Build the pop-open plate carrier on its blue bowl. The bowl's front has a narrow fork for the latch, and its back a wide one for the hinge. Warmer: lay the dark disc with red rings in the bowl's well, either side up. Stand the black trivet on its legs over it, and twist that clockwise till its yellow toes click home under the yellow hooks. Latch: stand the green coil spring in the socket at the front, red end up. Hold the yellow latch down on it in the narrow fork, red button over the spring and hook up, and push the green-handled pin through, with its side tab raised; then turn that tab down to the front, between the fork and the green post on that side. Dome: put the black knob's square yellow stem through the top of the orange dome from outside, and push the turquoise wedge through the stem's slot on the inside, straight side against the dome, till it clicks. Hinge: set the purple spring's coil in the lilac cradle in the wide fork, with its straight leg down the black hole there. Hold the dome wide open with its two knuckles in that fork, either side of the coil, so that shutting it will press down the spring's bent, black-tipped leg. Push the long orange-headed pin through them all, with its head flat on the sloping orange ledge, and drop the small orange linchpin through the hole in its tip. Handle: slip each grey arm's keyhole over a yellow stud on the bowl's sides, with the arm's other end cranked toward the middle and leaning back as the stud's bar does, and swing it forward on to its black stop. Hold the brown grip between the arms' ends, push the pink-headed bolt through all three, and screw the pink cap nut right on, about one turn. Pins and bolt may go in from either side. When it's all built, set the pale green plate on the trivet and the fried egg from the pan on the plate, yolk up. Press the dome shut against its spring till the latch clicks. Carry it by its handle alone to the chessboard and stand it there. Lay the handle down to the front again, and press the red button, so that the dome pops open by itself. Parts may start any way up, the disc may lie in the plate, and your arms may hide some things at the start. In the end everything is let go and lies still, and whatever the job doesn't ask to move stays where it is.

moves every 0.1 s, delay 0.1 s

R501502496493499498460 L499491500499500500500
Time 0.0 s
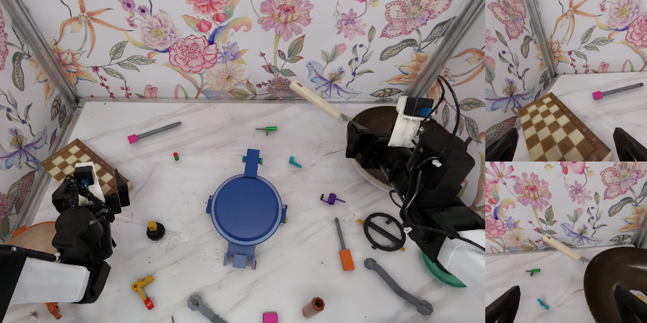C555 R570610353492522597599513505095 L415640340464506593592520534096

R502504492486497496460 L499482500498500499500
R503505484480496495463 L501474498491503498500
R503505475478494494483 L503472497485505496500
R505514464475494493492 L505484492476507494460
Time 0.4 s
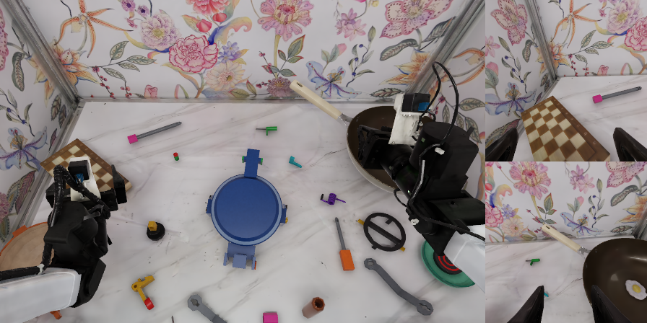C555 R570611351491534594599512506044 L415632339465507594592519533096

R504521456474493493500 L508502486468508493460
R504524451473493493500 L512520480462509493463
R504525449473492493500 L514524474461509493483
R503517461480494494500 L511524478469507495491
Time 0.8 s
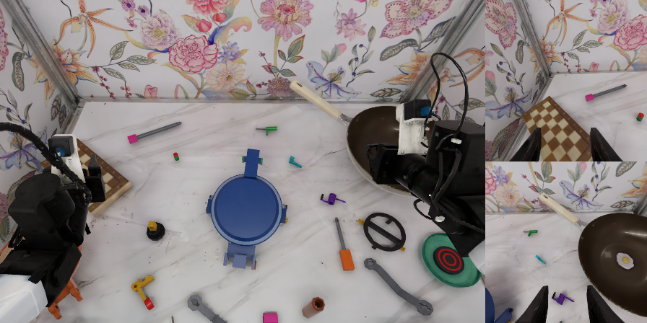C555 R572616338489558580599506509040 L418622336475530592596520520041

R503516461480494494500 L512519474472507494500
R503515460479494494500 L514514472473507494500
R503509468484495496500 L512505477480505495500
R504508468483495496500 L513498476481505494500
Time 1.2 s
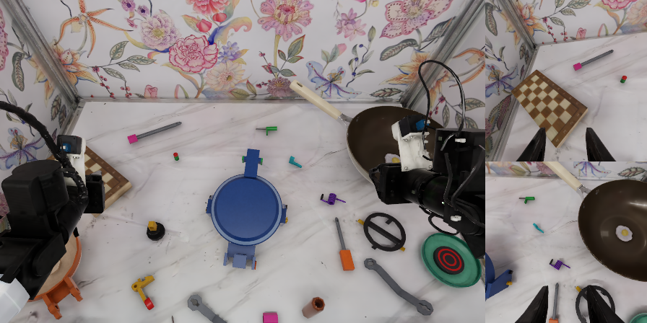C555 R573620330489572569599503512040 L421626331482552584598520509041

R504509469482494496500 L513500474480506494500
R502506474484495496500 L511500477483505494500
R500507479483494496500 L511501478482505494500
R499508482482494496500 L510504478481504495500
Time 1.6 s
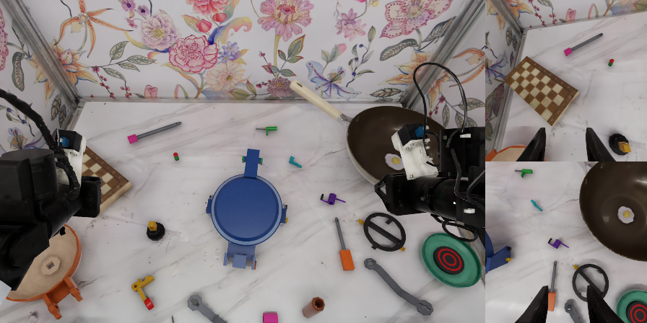C555 R574622323490582557599501515040 L424625326488565575599516502041

R500507484483494496500 L509503479482504495500
R500504487488496497500 L506500484488503496500
R500503489492497498500 L505501485489503496500
R500501492496498498500 L506500487488503496500
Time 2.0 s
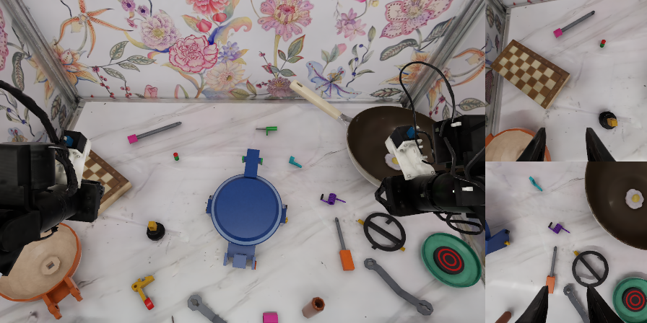C555 R574624320491589544598501519040 L427626321494577563599512495041

R500499495497498499500 L505498489487504496500
R500498497 L505496489488504496500
R500498498 L504498488484505495500
L505499486480507494500
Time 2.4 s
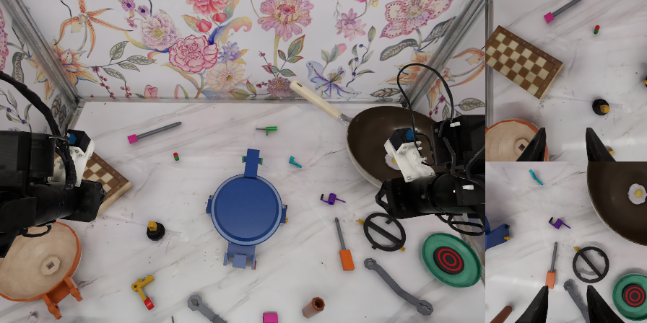C555 R574624319491590542598501519040 L428626319499584555599507491041

L504499489484506495500
L504500489490504497500
L504500489494503498500
L502497492497502499500
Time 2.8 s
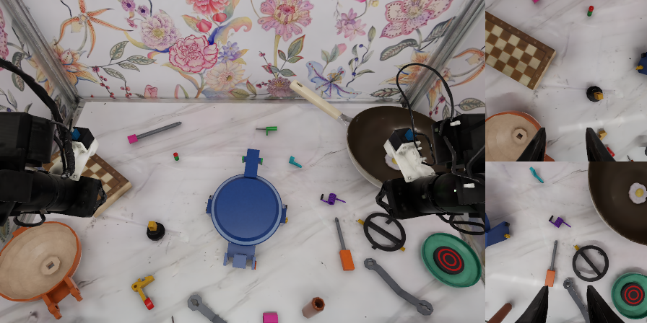C555 R574624318491591541598501520040 L429627317504591541599502487041

L501496496
L501495498
L500496499
L500497500
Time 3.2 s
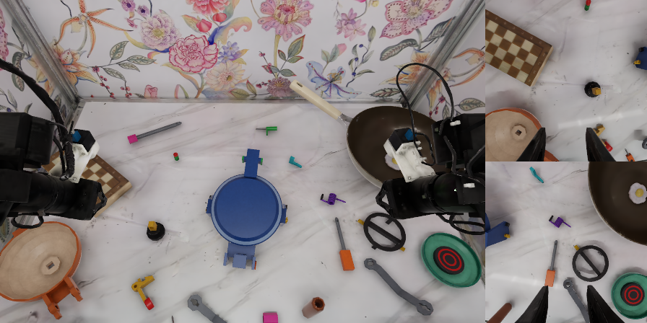C555 R574624318491591541598501520040 L429627316505591540599501485040

hold
hold
hold
hold
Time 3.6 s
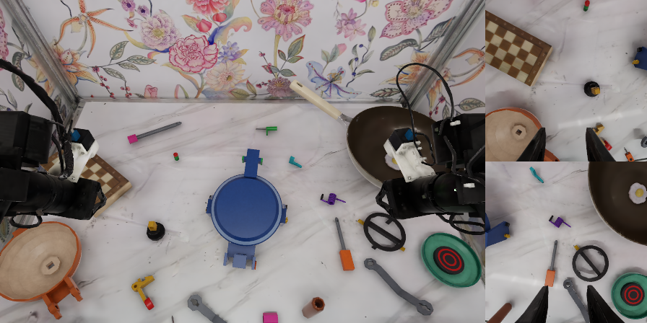C555 R574624318491591541598501520040 L430626316505591540599501485040

hold
R486499505499504500511
R472498509498507500511
R468498510497509500506
R469500511497511500500
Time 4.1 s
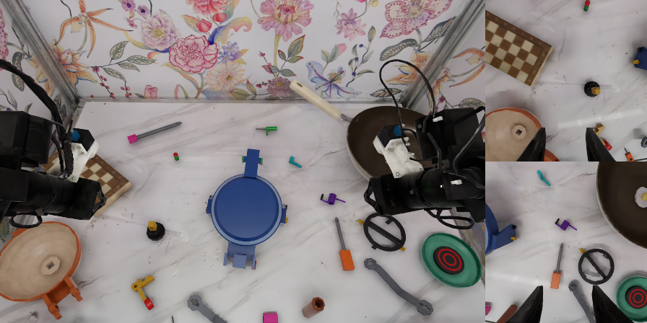C555 R567624320490591541598501522050 L430626316505591540599501485040

R470500511497513500500
R471500511497512500500
R467500511498511500500
R468500512498512500500
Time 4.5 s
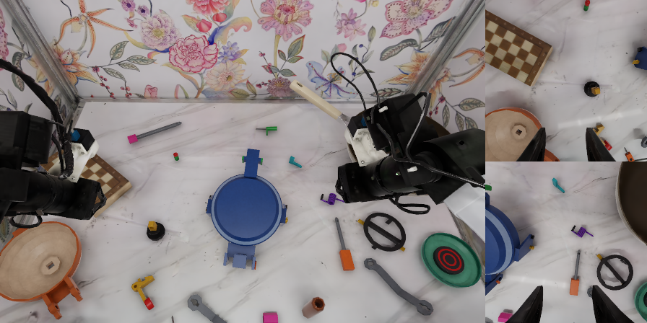C555 R553623325492592538599502516050 L430626316505591540599501485040

R469500511498511499500
R468501512498511499500
R468502512498511499500
R470503511498510499500
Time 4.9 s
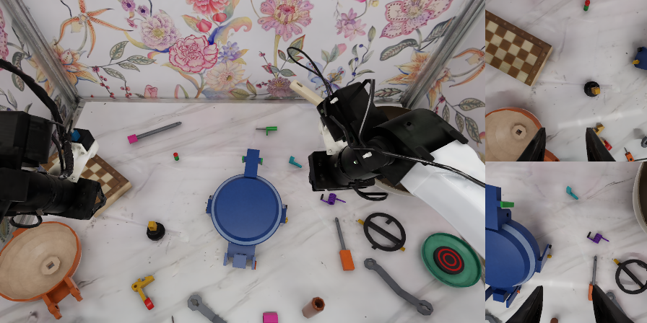C555 R540623329493593537599503510050 L430626316505591540599501485040

R470504512498510499500
R469504512497509498500
R470504511498509498500
R469506511497509498500
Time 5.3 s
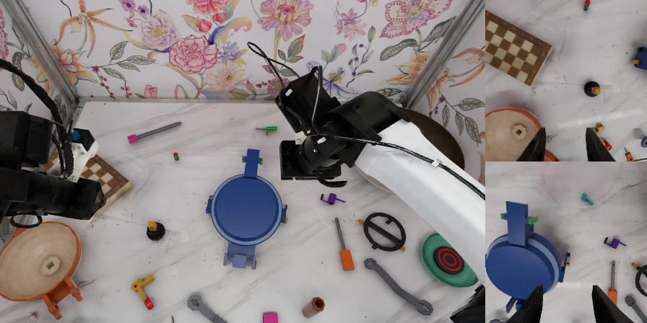C555 R527623335494593536600505505050 L430626316505591540599501485040

R470508511497509497500
R471508511497509497500
R474513511497509497500
R479515508496509496500
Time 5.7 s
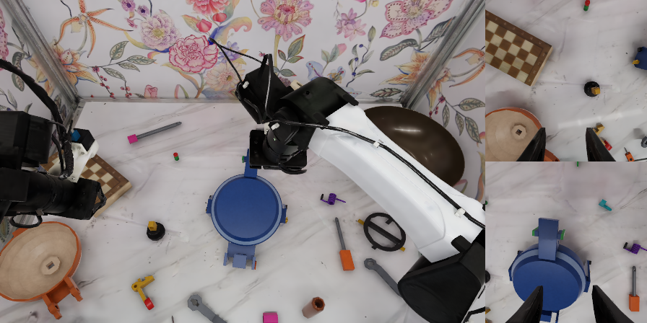C555 R515624339495593535600506501050 L430626316505591540599501485040

R484515508496509496500
R487514506496508496500
R494512502497507496500
R501514501497506495500
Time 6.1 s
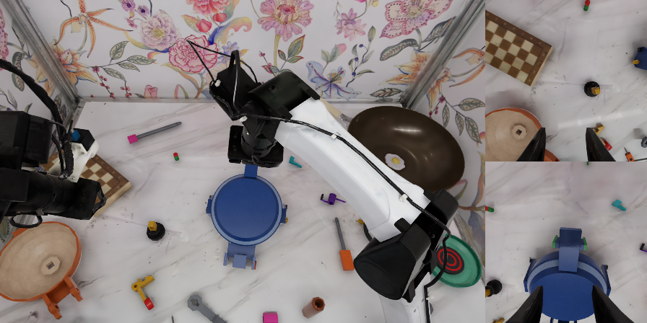C555 R507627343496594533600506494050 L430626316505591540599501485040

R505514500498505495500
R506515502498505496500
R505515503498504496500
R505517504498504496500
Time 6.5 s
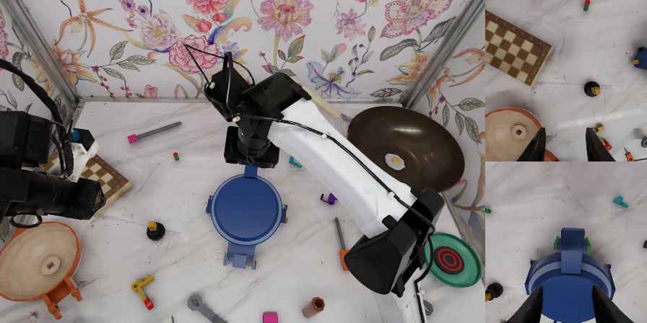C555 R507629343498595532600505492050 L430626316505591540599501485040

R504519505498504496500
R503519505499504496500
R504516505500503497500
R504514504500503497500
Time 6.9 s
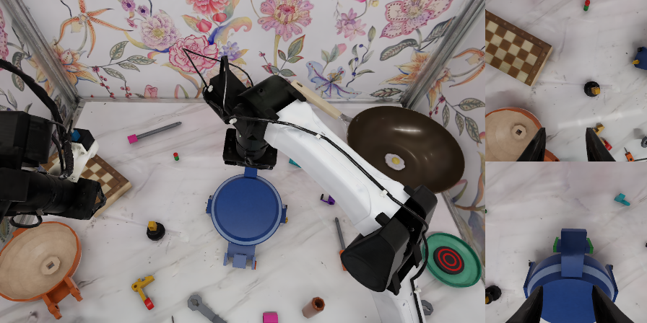C555 R506631344499595531599504491050 L430626316505591540599501485040

R505511503500503497500
R505507503500503497500
R505507503500502497500
R505507503500502497500
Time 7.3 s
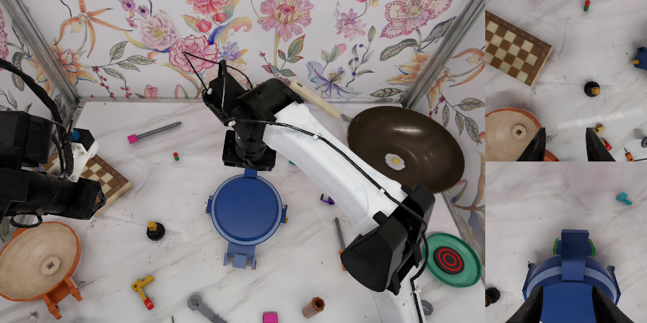C555 R506633344499595530599504490050 L430626316505591540599501485040

R505507502500502497500
R504506502499502498500
R503506501
R502503501
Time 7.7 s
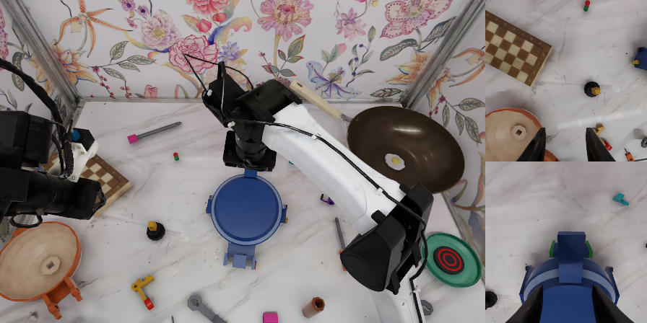C555 R507634345501595531599502489050 L430626316505591540599501485040

hold
R501498499
R500498499
R500498499
R500498499
R500498499
R500498499
R500498499
R500498500
R500498500
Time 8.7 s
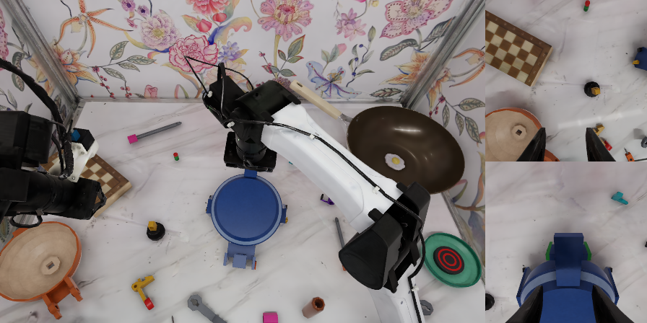C555 R507635345502595530599501488050 L430626316505591540599501485040

R496504508504499502500
R493509515506499503500
R492512519507499504500
R495509516506499503500
R498508512505499502500
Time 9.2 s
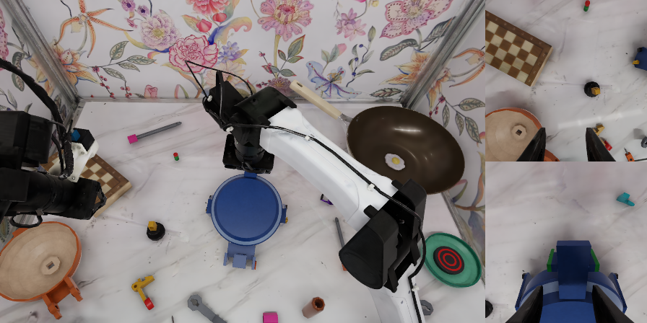C555 R506640348501595532599503488050 L430626316505591540599501485040

R500507507503499501500
R500505504
R501502504502498501500
R502502503502499500500
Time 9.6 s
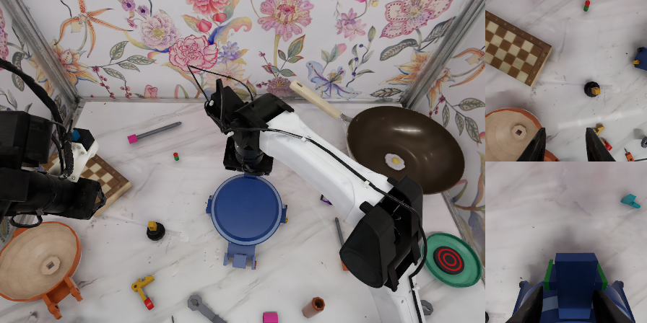C555 R507644349502595531599503487050 L430626316505591540599501485040

R502501502
R502501500501499500500
R503500499500499499500
R502497499
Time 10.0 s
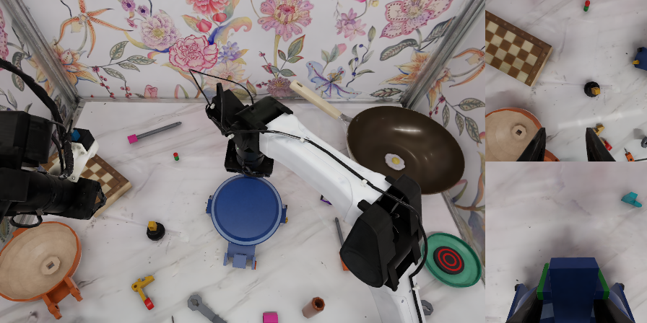C555 R507645349502595531599502487050 L430626316505591540599501485040

R502497500
R502497500
R502497500
R502497500501499500460
R502497500501499500460
R501497499501499500468
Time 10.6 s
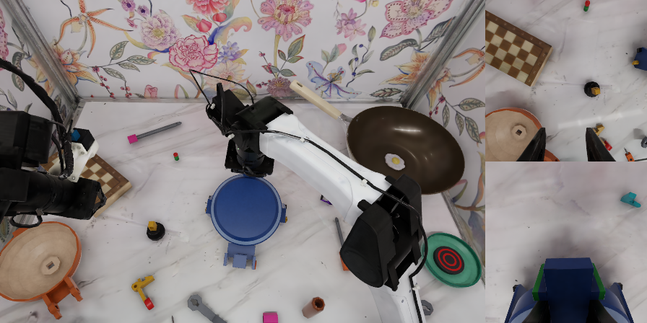C555 R508645349503595531599501487031 L430626316505591540599501485040

R501497499501499500470
R501497499501499500470
R501497500501499500470
R500497500
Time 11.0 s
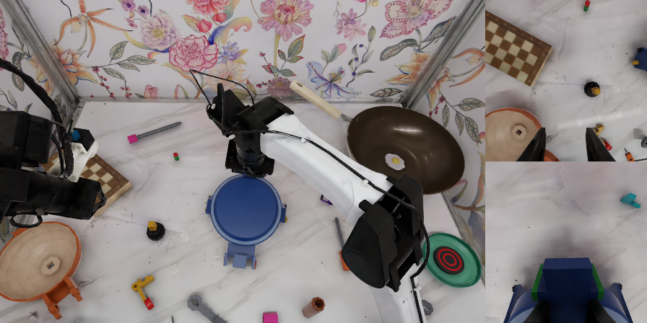C555 R508645349502595531599501488031 L430626316505591540599501485040

R500498499
R500498499
R500498500
R500498500
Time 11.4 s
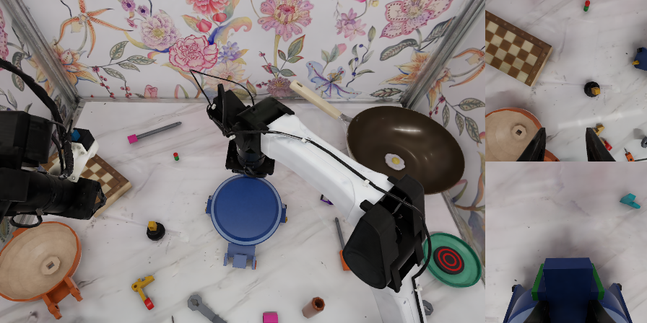C555 R508645348503595531599501488030 L430626316505591540599501485040

R500498500
R500498500
R500498500
R500498500
R500498500
R500498500
R500498500
R500498500
R500488499503497499490
R500478499507494497490
R500469498509493497490
R500464497511493498490
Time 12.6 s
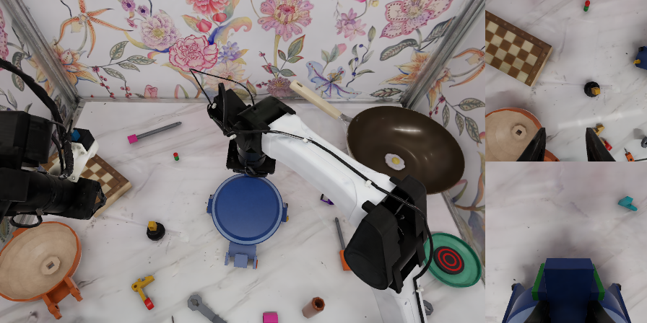C555 R509643349504594533600500490030 L430626316505591540599501485040

R496463493509494502490
R493465490507495504490
R493475494505497505490
R494485497503498504490
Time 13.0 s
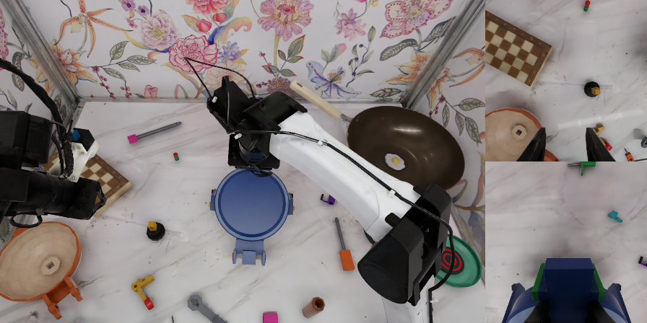C555 R509634347502591541600499496030 L430626316505591540599501485040

R495493499501499503490
R495496499
R495496499
R495496499
R495496500
R495496500
R495496500
R495496500
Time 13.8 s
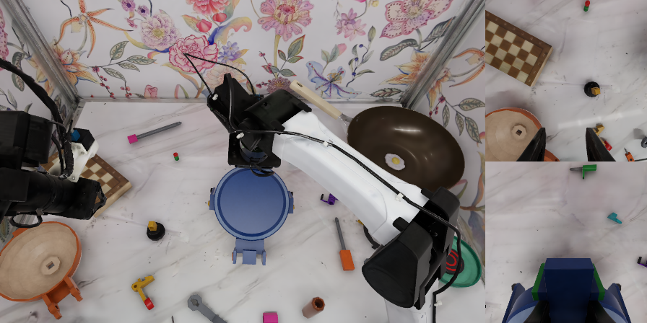C555 R509632346501591542600500497030 L430626316505591540599501485040

R496496500
R497496501
R498496502
R499496502
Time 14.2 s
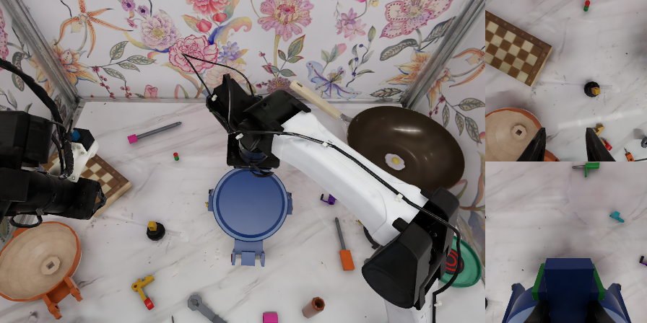C555 R508632346500591542600501498030 L430626316505591540599501485040

R499497502
R500498501
hold
hold
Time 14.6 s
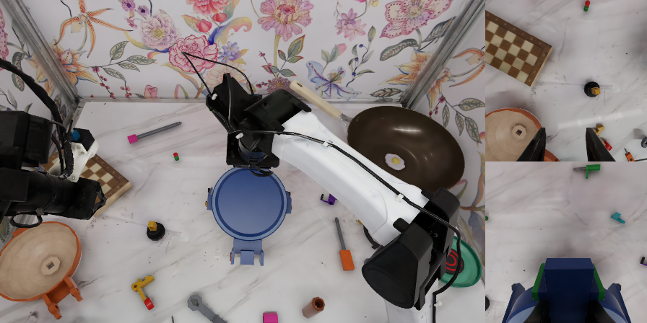C555 R507631346499591542600502498030 L430626316505591540599501485040

hold
hold
hold
hold
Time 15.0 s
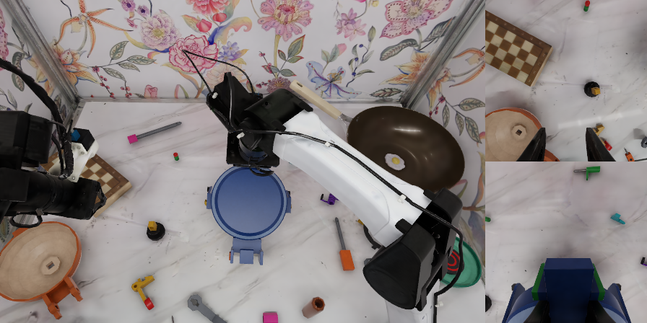C555 R507631346499590543600503498030 L430626316505591540599501485040

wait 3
R508491498504498499490 L504499500498502492487
R516481497507496499490 L508497501496503485487
R521469491513492498490 L518492502493505479493
R520460488518488498490 L530490501491508476500
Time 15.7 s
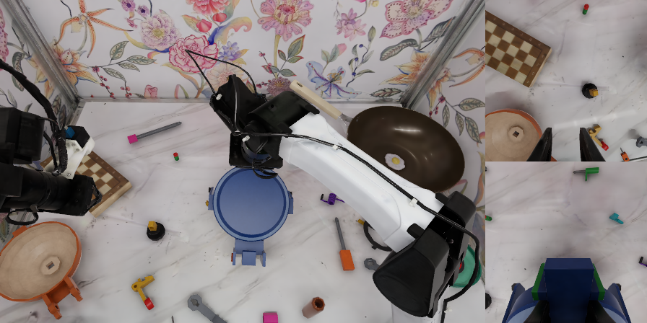C555 R509628344497589545600504500030 L429625318511591540599494486028

R514468494516490497490 L530492497492508480500
R510471496518490497490 L536490495491507480500
R505476497519489496490 L542487494489507479500
R503487497516490495490 L538488496490506482500
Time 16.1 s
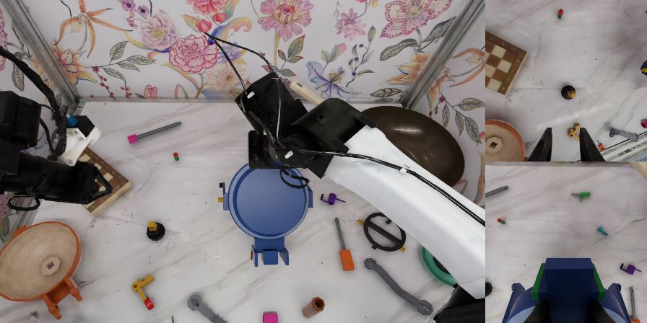C555 R516616339491581558599504509030 L436622320529589534595476482028

R502481495517490496490 L542487496489505481500
R500475496520490498490 L544487494487504481500
R499477496519491498490 L542485495487503482500
R498475494520490498490 L544484496486503482500
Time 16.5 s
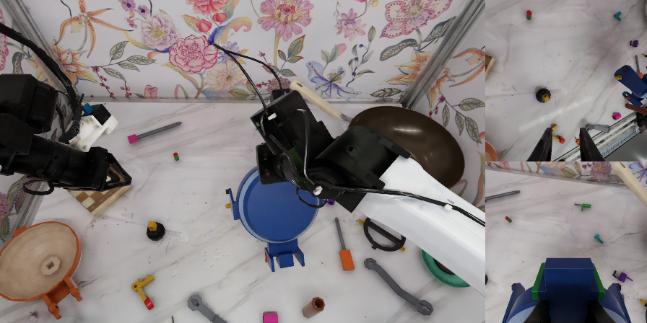C555 R518611332485572567597500522030 L449616323546585525588458478028

R496475495521491498490 L545484495484503481500
R495477495520492498490 L545485495484503482500
R494477493521492498490 L547485495483503482500
R493475493522492499490 L547484494483503482500
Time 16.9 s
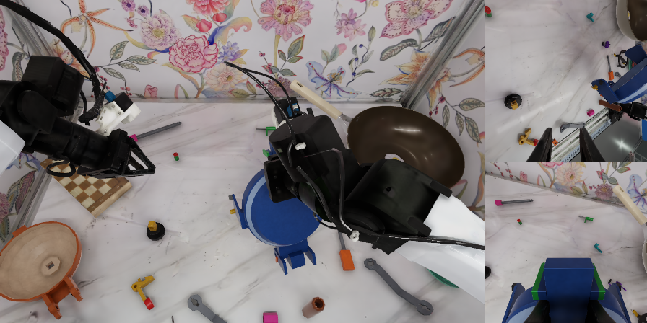C555 R519605326477562575594495533030 L461612325559579515580444481028

R493476494522492500490 L545484495483502483500
R491475493523492500490 L545484494482503482500
R489473492524492501490 L547484494480503482500
R488475494522493501490 L541487494481503484500
